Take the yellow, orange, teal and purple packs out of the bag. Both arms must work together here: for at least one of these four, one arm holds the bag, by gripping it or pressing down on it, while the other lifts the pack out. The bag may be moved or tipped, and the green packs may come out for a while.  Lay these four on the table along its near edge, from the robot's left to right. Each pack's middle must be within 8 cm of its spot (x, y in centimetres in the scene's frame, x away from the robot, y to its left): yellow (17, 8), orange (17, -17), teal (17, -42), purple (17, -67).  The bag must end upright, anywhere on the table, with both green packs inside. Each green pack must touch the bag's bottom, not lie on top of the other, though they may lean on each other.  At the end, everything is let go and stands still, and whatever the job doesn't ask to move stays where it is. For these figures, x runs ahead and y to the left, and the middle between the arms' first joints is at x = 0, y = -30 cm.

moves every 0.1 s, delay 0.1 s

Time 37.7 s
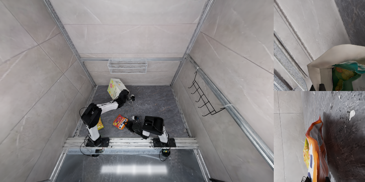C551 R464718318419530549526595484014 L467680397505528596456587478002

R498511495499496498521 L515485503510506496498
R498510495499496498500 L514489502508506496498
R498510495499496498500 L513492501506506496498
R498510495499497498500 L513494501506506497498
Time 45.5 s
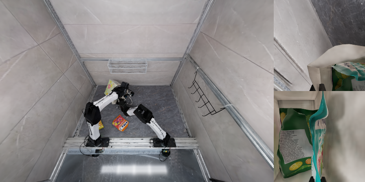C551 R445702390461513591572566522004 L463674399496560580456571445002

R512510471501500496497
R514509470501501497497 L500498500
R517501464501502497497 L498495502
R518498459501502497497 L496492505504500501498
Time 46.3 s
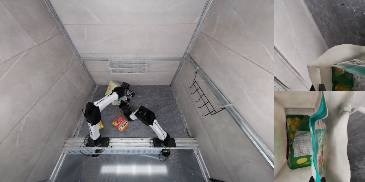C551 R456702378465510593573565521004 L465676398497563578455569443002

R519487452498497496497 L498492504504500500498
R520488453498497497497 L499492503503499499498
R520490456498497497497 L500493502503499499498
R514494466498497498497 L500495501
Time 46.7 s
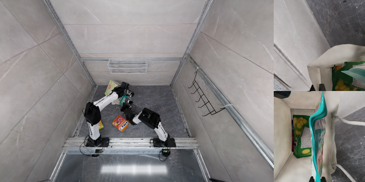C551 R462697366464510593574564522004 L464676399497562579454569444002

R511494470498497498497 L500496500
R509495473498497499497 L500498499
R509494472498497499497 L501500497
R508494474498497499497 L501501497
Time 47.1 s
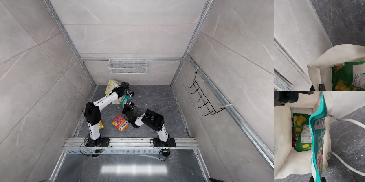C551 R467695359464512592575563522004 L464674400496559580455571446002

R506493478498497500497 L502502496
R506491482 L503505494497501499498
R507487485500499503497 L503507493496502499498
R507478487502500507497 L503512493495502500498
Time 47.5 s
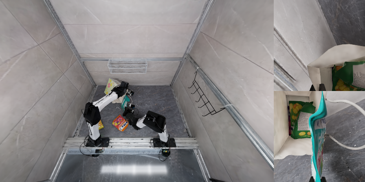C551 R468699354462518591579558522004 L463671401496556583457574448003

R507471488503500509497 L503516494494502501498
R507469489503501510497 L503517495494502501498
R506471492503501510497 L501516495494501502498
R505473494503502510497 L500515496495501502498
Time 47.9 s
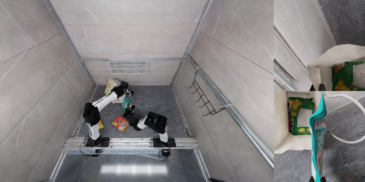C551 R469698351460519590579557523004 L464671400497557582457574447003

R505476496503502509497 L500512498496500502498
R504476496503502509497 L500510500
R504476496503502509497 L500507501
R505476496503502509497 L500505502
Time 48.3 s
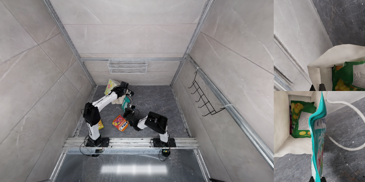C551 R469698351460519590579558523004 L463673399497560580456571445003

R504478497503502509497 L501505502
R503482500502502507497 L501504502
R502489501502501505497 L501504502
R501496500 L500503502
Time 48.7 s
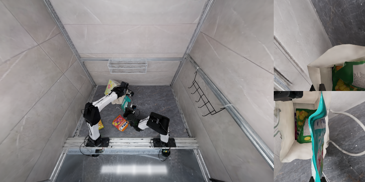C551 R470693350460515591575562523004 L463674399497560580456571445003

hold
L500497501
L500496501
R499502500 L500496501
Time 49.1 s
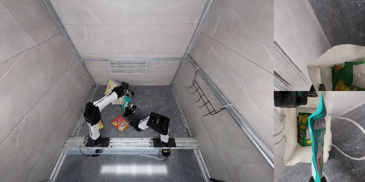C551 R470692350460513591574563523004 L463675399496561579456570444003

R499502500 L500497501
R499502500 L500497501
R499502500 L500497501
R499502500 L500497501
R499502500 L500497501
R499502500 L500497501
R513503498493495500497 L500497501
R527503496487491500497 L500497501
R538503492482487501497 L500498500
R541502492479485502497
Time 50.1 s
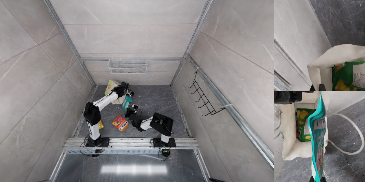C551 R476692348456518588573564523004 L463674399497561580456571444003

R536511486477483501497 L512497497504507498498
R534522480474480499497 L525495495507513496498
R532528474473479497497 L537494492510520495498
R531529471473478497497 L545490488511525493498
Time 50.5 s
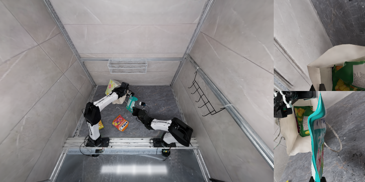C551 R490689347446529579567572520004 L466676399499559581454572447003

R528528467473477498497 L548480487513528490498
R527528464473476499497 L552474488513529485498
R526528460473475499497 L553475487513530484498
R525527457474474500497 L554477486512531483498
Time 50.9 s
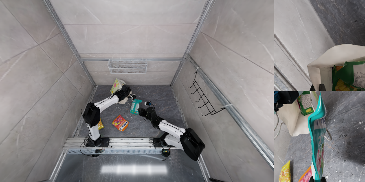C551 R502692342435543562563576513004 L476677397518553583448577462003

R523527454475473502497 L553479484511532483498
R522525452476472504497 L553481482510532482498
R521524450476472506497 L554483480509533481498
R521520449477472509497 L554485479509533480498
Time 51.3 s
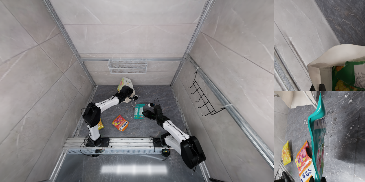C551 R513699335426553541561579507004 L486676395541544580450584479003

R520518450478473512497 L553489479508532481498
R520514452480475515497 L551492480508532482498
R512505459485479516497 L541494483507526485498
R508504461488483517497 L539494481505526485498
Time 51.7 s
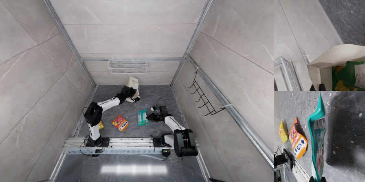C551 R523710325419557516558582500004 L497675392562534570459591492003

R505501465491487517497 L537494480504526485498
R505502470491491516497 L535494481504525485498
R501502475492494513497 L534494480503525486498
R497504477492496509497 L532492480502523487498
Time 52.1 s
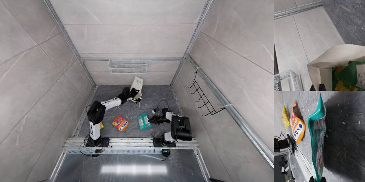C551 R526714319413549504549587503004 L504677391575527561466594501003

R496505479492497507497 L530491480501522487498
R497507479490499506497 L526491481500521488498
R497509480489500505497 L523491482500519489498
R498508481489500503497 L519490482500517490498
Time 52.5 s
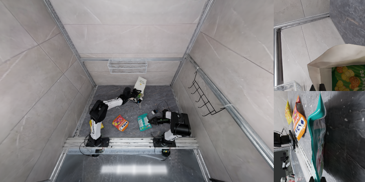C551 R526716318411545502545589507004 L509677390582521553472596505003

R498509481489500502497 L516490482500515492498
R499511481489500501497 L513491484501513493498
R499513480488499501497 L511491485501512494498
R500511481489499500497 L511491486501511494498
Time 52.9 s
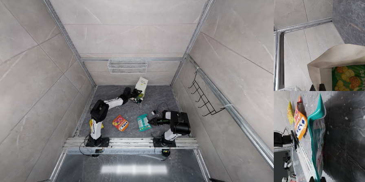C551 R525717317409542503542590507003 L511677389585519549475597505003

R501510482489499499535 L511491486501511494498
R501509482490499498535 L510491487501510494498
R500506483489499499524 L508491489501509495498
R499501485489500502500 L505491491502507497498
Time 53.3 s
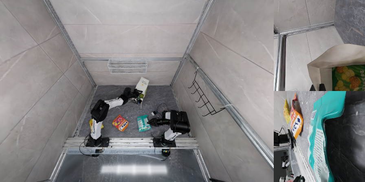C551 R526720316411545502545589507037 L512677388588517545478597505003

R498499485488501503500 L503492494502505498498
R498497486489501503500 L502493497503502499498
R497496487490501503500 L500493500503500499498
R498495490492501503500 L499494502503499499498
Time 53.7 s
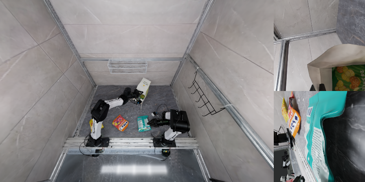C551 R526721314411545500545589504037 L514677385590516540480598505003

R498496493494501503500 L499494502503499499498
R498497496497501502500 L499495502
R498497499 L499496502
R499497501 L499498502
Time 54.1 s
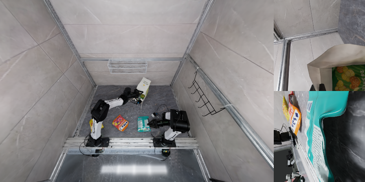C551 R526720312410544497544590498037 L514676385591514540482598507003

R499497502
R499497503
R499497503
R499498503
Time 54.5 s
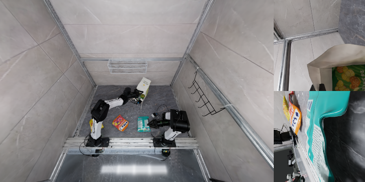C551 R525720312410544497544590497037 L514675385591514540482598507002

R500498503
R500499502
hold
hold
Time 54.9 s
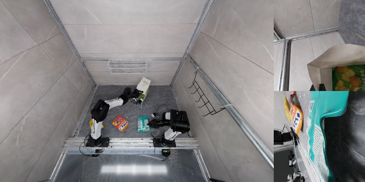C551 R525720312410543498543590497037 L514675386590514540481598507002

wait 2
R515498501 L505499499502501498498
R530495502 L510500498505503496498
R535495500 L512500499506504496498
R531486493502496496500 L516503497507506495498
R524476487504494494500 L519503495507508494498
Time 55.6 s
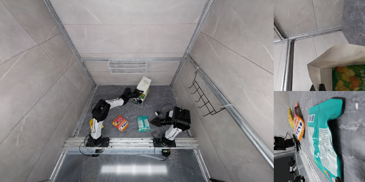C551 R534718317409542507542591498037 L515675386591510540484598512002

R518476487503494494500 L517500494506507494498
R514470492505496492500 L518499493507508494498
R509467493505498491500 L517497493507508493498
R508466496506500491500 L516496495507507493498
